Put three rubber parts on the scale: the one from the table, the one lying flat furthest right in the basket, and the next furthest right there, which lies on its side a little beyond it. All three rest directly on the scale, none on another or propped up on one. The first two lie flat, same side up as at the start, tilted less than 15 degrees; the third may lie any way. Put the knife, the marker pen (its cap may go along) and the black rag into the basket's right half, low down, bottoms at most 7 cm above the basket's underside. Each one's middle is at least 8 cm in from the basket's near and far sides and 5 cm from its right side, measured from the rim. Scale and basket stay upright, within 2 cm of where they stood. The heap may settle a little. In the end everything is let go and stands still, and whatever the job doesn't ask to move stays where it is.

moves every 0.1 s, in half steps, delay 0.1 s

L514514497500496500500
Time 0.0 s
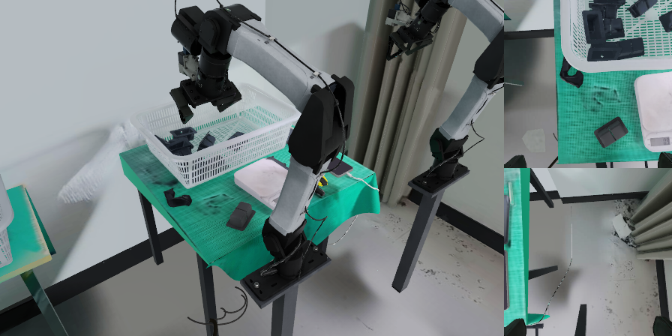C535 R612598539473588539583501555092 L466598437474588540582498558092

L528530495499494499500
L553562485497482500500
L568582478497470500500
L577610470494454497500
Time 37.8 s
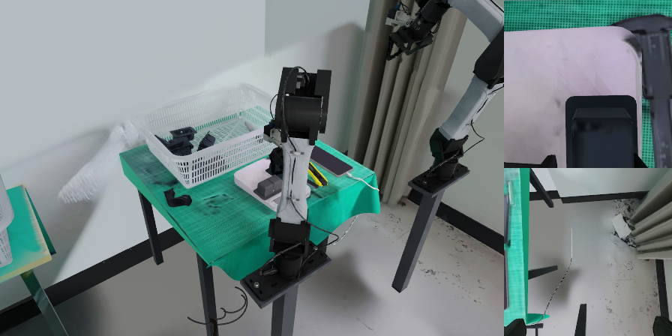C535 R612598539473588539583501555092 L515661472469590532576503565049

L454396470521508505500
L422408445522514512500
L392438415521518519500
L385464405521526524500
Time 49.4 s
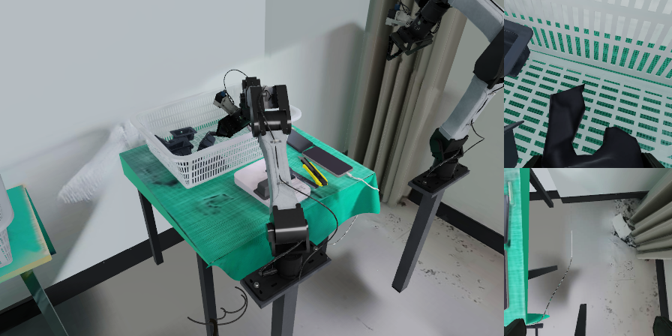C535 R612598539473588539583501555092 L469666538439568540556501583083

L506442486
L508416468489524494500
L506384455480546488500
L508368451468570484500
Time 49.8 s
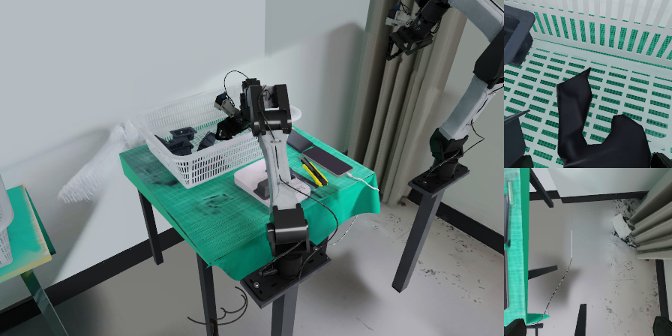C535 R612598539473588539583501555092 L471666534443573537560506580083

L498368452462582484500
L495396455458590488500
L499412459456598492500
L499424456456602501500
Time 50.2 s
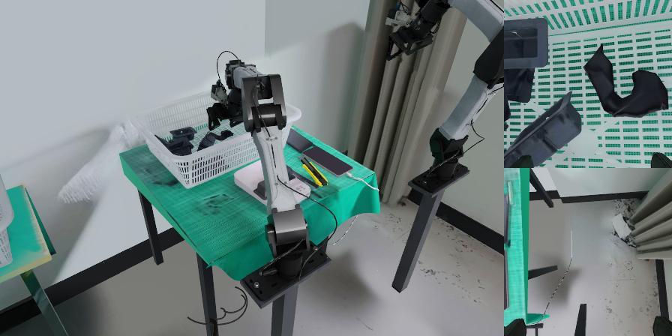C535 R612598539473588539583501555092 L468651522466589529586518547083

L491448456456602506500
L478500446450600515500
L464530440447598520500
L468540450457580519500
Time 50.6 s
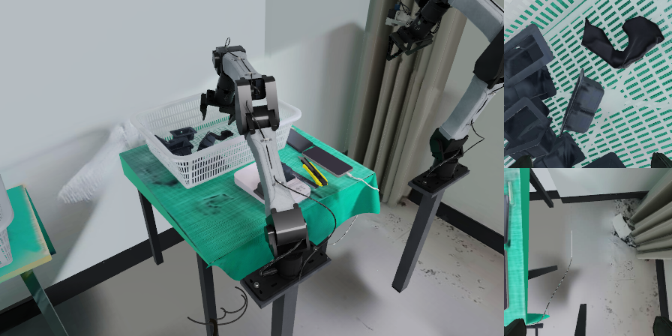C535 R612598539473588539583501555092 L464647514473594521596528499083

L472536460467562518500
L485508476484540513500
L493482482493524507500
L496464487499514504500
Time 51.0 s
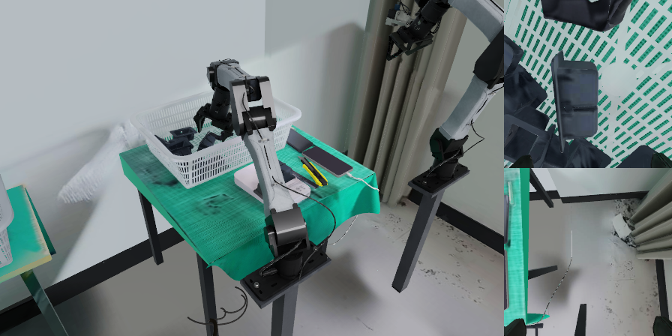C535 R612598539473588539583501555092 L462657510472595513591531471083

L496458490503508503500
L494458491506506503500
L497458491506504503500
L497460491
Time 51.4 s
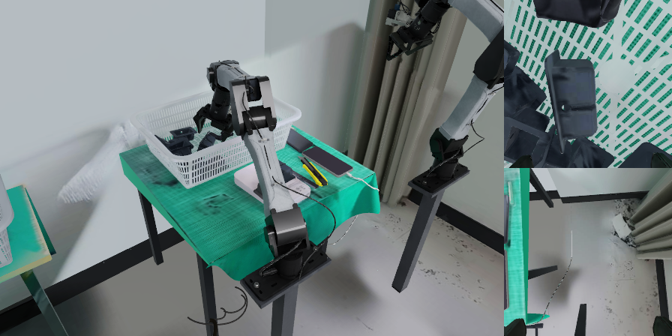C535 R612598539473588539583501555092 L461655510472595514590531468083

L499468496
L500486497
L500502497
L501510499
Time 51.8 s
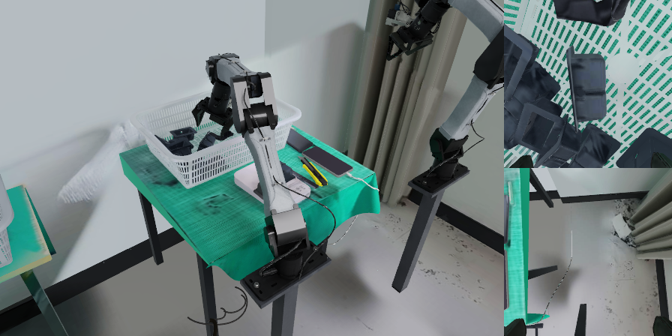C535 R612598539473588539583501555092 L461650510470594517589533469083

L501508499
L501508499
L500506500
hold
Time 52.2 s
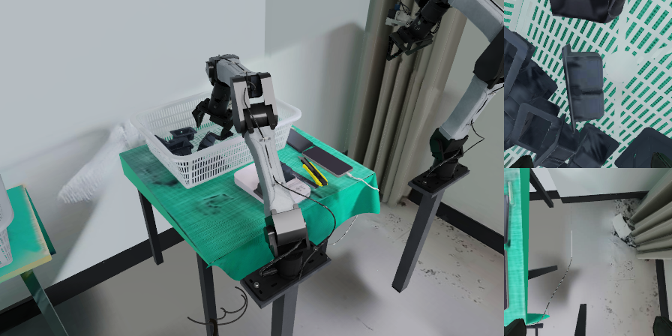C535 R612598539473588539583501555092 L461651509471594516589533468083

hold
L491524503499496499477
L482544504499494499477
L476562504499494499489
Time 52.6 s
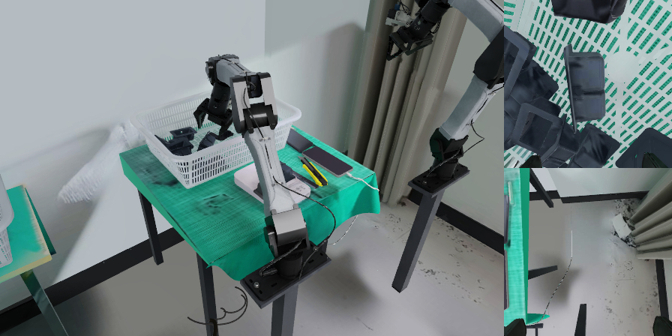C535 R612598539473588539583501555092 L460651510470594518589534470060

L479576501494494497500
L486578497493496496500
L494566497493498496500
L497562497490500496500
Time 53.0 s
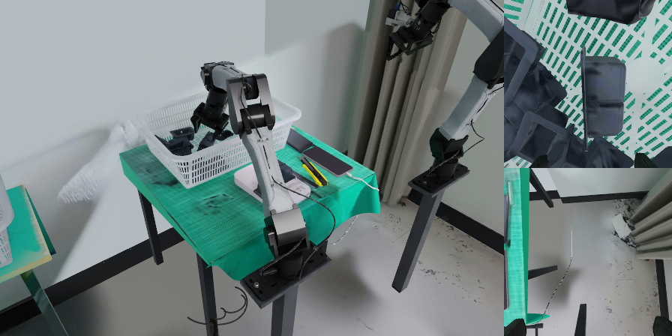C535 R612598539473588539583501555092 L456656511469593519589535472060

L497560500493500496500
L496560504493500496500
L497558500493500496500
L497558500493500496500
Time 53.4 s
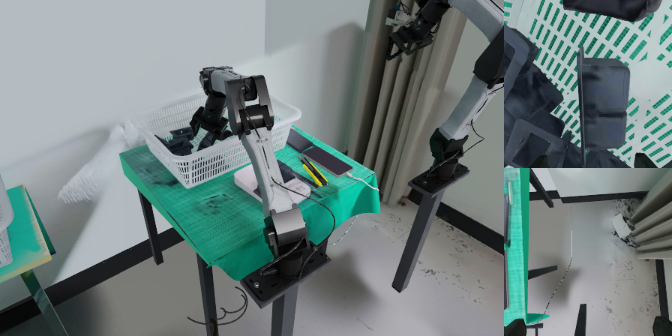C535 R612598539473588539583501555092 L455659511469593518590535473060

L496554501493500496500
L497556500492502497500
L499554499492502497500
L500544500493502496500
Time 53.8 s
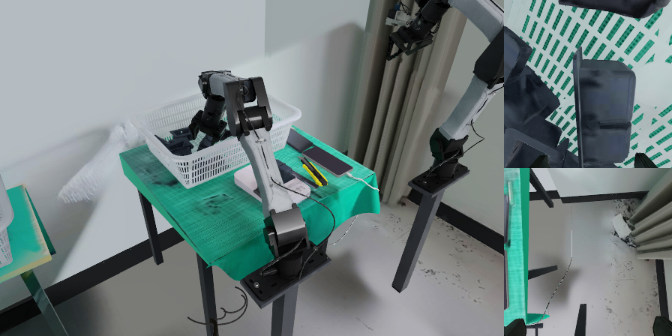C535 R612598539473588539583501555092 L454663511469593518590535473060

L501540499493502496500
L501538499493500496500
L503536500494500497500
L503534500494500497500
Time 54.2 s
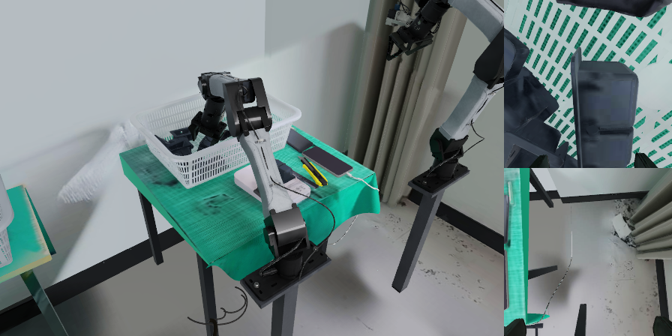C535 R612598539473588539583501555092 L454664511469594516590534472060

L503526500
L503512503
L501500504
L500494506
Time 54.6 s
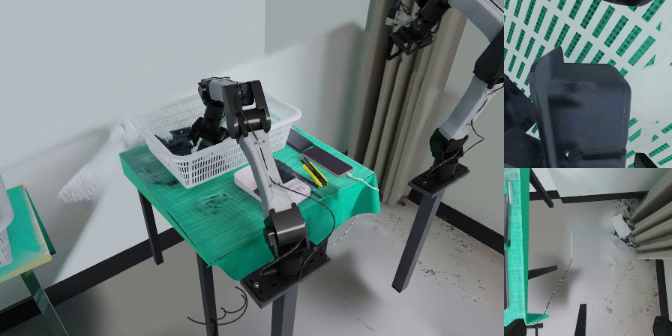C535 R612598539473588539583501555092 L454668511470594514590532471060

L500494506
L500496503
hold
hold
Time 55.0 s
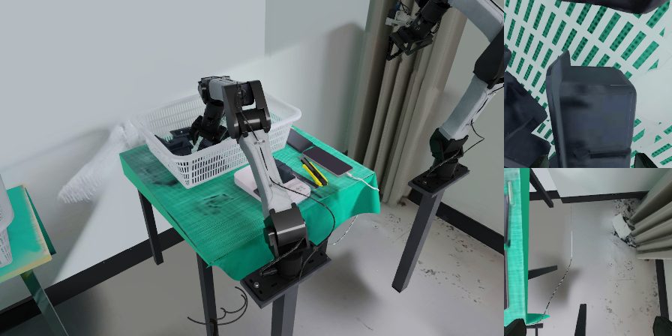C535 R612598539473588539583501555092 L454667511470594515590533472060

hold
L501502499500500500460
L501502499500500500460
L501500499500500500462
L501502499499500499467
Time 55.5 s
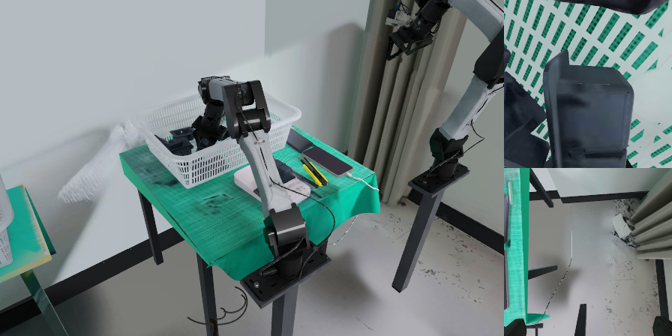C535 R612598539473588539583501555092 L454667511470594515590533472034

L501496501500500500467
L499490504503500500467
L498464507506500503490
L498438510508502503490
L510402502506506503490
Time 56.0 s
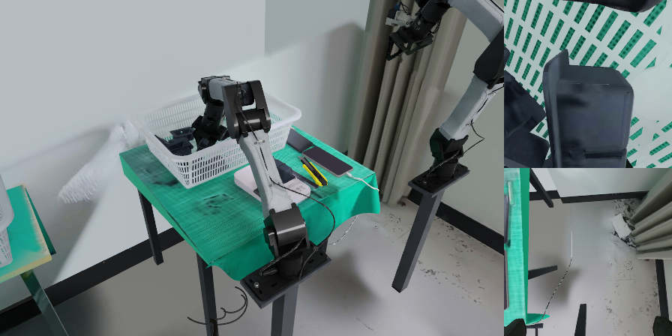C535 R612598539473588539583501555092 L454667511470594514590533471034

L520374495506508503490
L538348479508514503490
L554326470513520504490
L577314450515526504490
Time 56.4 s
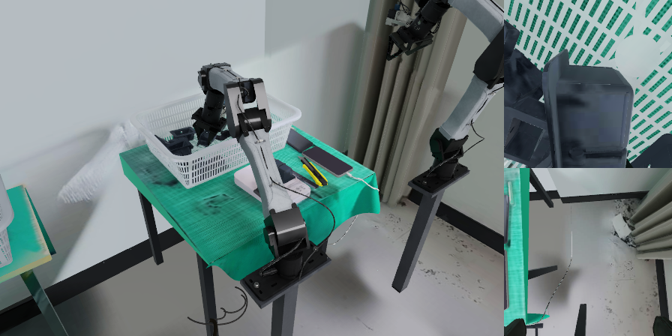C535 R612598539473588539583501555092 L458652506472595511589530467033

L593326432514530503490
L603362408507532502490
L606394394503532500490
L609424380501532499490
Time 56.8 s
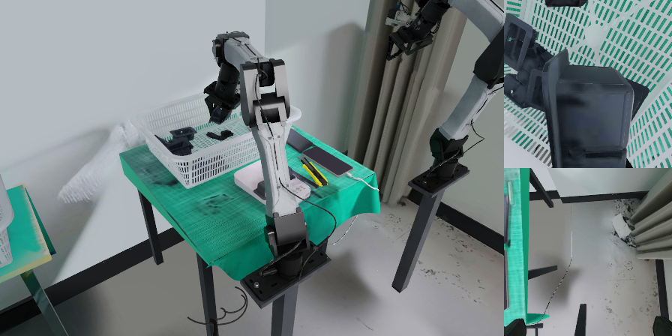C535 R612598539473588539583501555092 L473629493473594519583533455033

L608440373503534500490
L601472371506532500490
L592498377507532499490
L567542396504528499490
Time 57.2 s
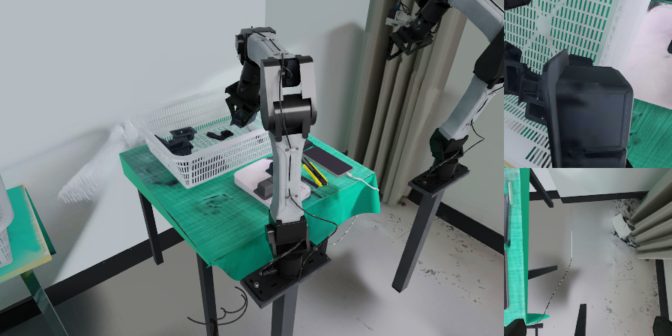C535 R612598539473588539583501555092 L490624472477595523575532442033

L545572420503524500490
L515606455500524500490
L495624477499524499490
L483620500497524497490
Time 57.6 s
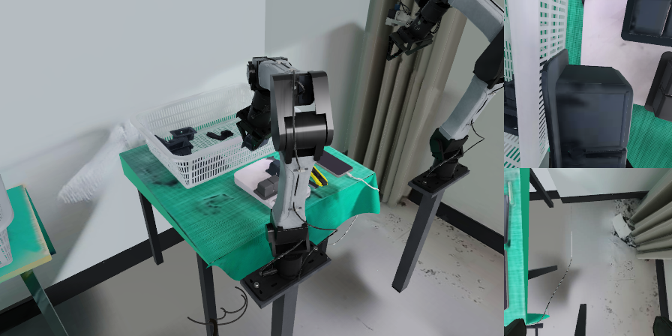C535 R612598539473588539583501555092 L494640465480594528567534434033

L474610505496520499490
L480594511496516499490
L487586504494514497490
L494560497496510496490
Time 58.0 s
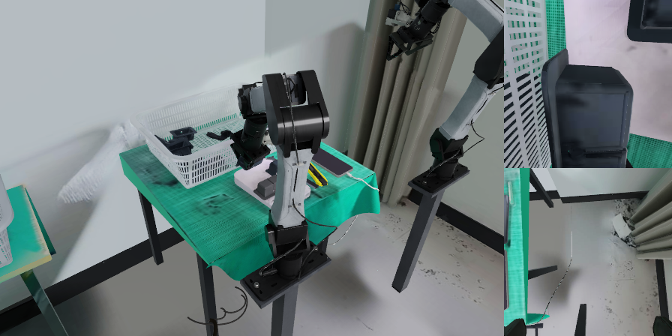C535 R612598539473588539583501555092 L489656468481594529562535430033

L499544493497506497490
L503526492
L504516490
L504510490
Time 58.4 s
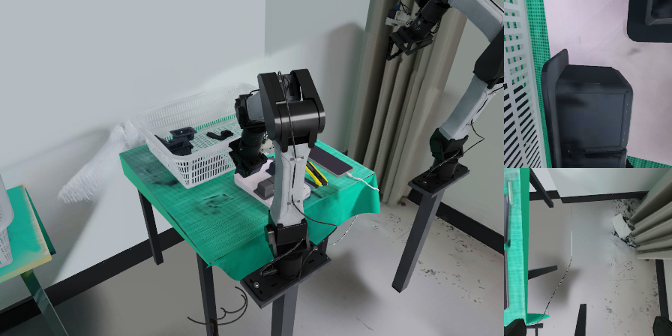C535 R612598539473588539583501555092 L488661468482594529561534428033

L503508492
L504508493
L504508493
L503506494
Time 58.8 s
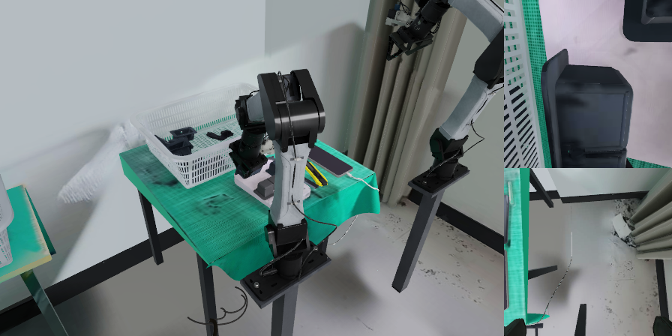C535 R612598539473588539583501555092 L488661467482594529561533428033

L501500496
L501500496
L501500496
hold
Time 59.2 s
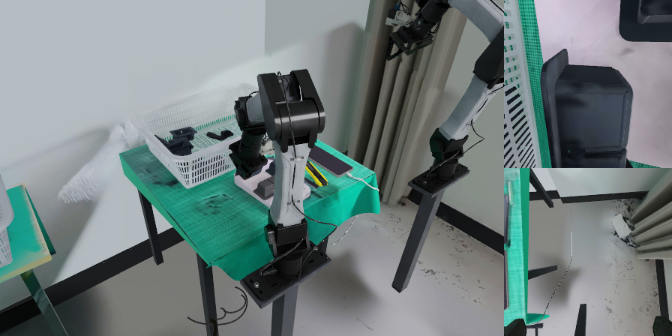C535 R612598539473588539583501555092 L489662467483594529561533428033

hold
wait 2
L500494500501502499517
L499488504503500500517
L501458504507500502514
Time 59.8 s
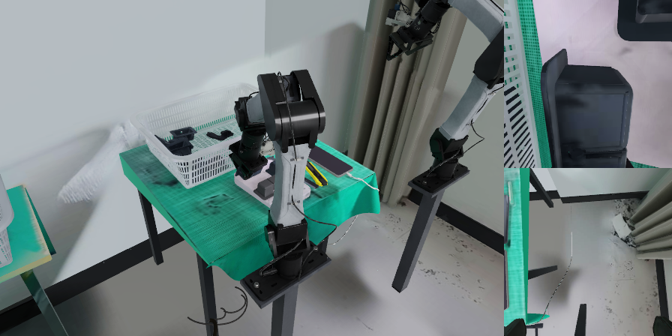C535 R612598539473588539583501555092 L489662467484594529561533428049

L503430506511500503500
L520410509511494500500
L535402513511490497500
L569410534511468489500
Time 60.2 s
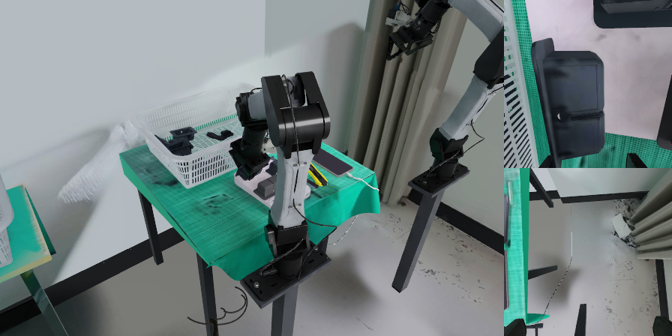C535 R612598539473588539583501555092 L492655462485596526561529427049

L597422548510448482500
L609444561512428475500
L608468565510412470500
L602494565510402468500
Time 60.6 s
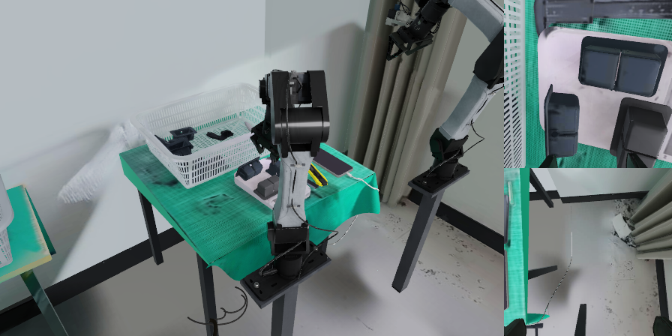C535 R612598539473588539583501555092 L511647468492597524578521442049

L602502568515396466500
L602514571522392468500
L605522576527392468500
L602538571529396472500
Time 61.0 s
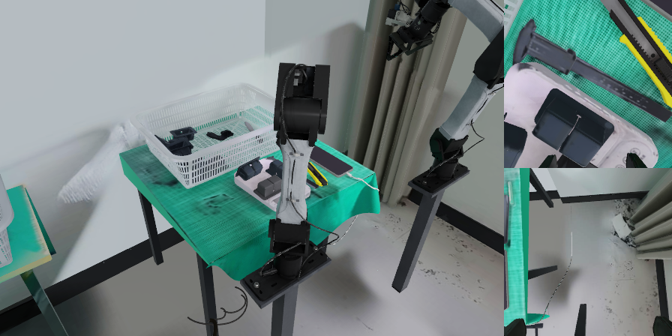C535 R612598539473588539583501555092 L527651475496597525597510477049

L594550565527400476500
L569558548521418485500
L546564533516434490500
L518552519510454496500
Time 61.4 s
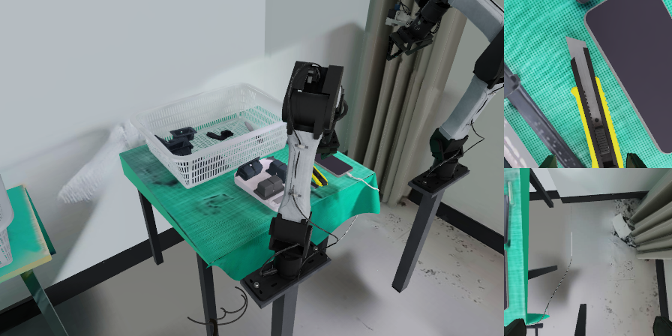C535 R612598539473588539583501555092 L545661484496593536598497520049

L501546507506470500500
L494526506504480504500
L494514508503488506500
L496508510503492506500
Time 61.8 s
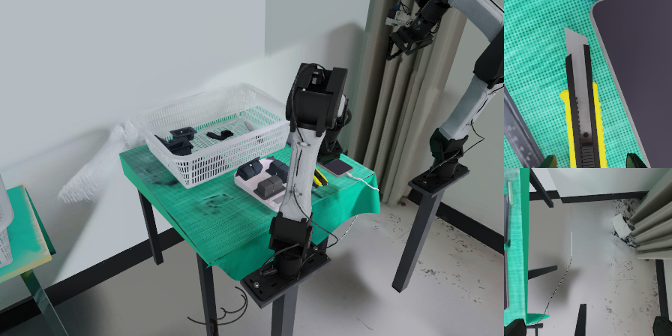C535 R612598539473588539583501555092 L545665483494593536595495529049

L498508510503494506500
L498506510503494506500
L498506510503494506500
L498502510504494504500
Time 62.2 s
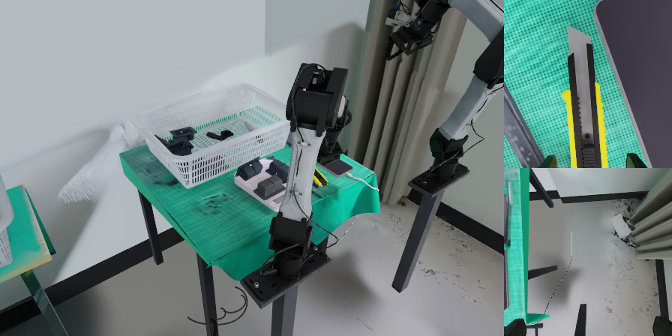C535 R612598539473588539583501555092 L545667483492593535595497531049

L500496511506496503500
L501494510
L501496507
L503496506
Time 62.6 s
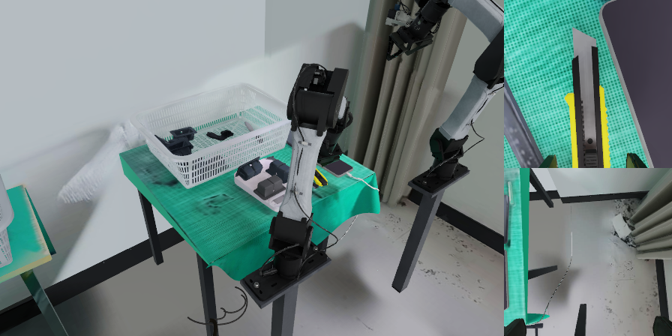C535 R612598539473588539583501555092 L545667484490593536594498533049

L503494506
L504494504
L504496504
L504496504
L503496503
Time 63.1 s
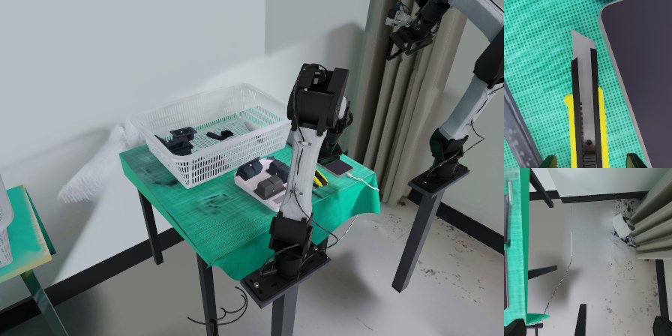C535 R612598539473588539583501555092 L545667484490592537594497533049

hold
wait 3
L499510496496500501500
L499518496
L497524494493500501500
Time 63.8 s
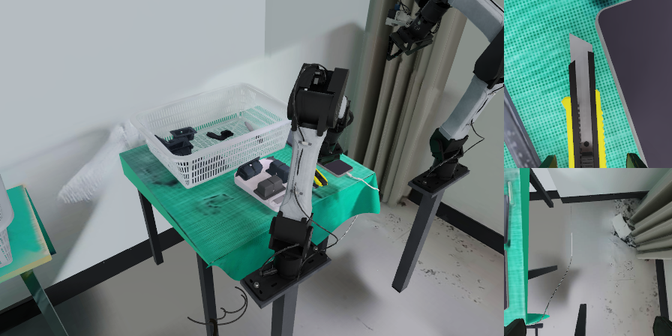C535 R612598539473588539583501555092 L545667485490592537594498533049

L496524493493500501500
L497516494
L497514494496500501500
L497516494496500501500
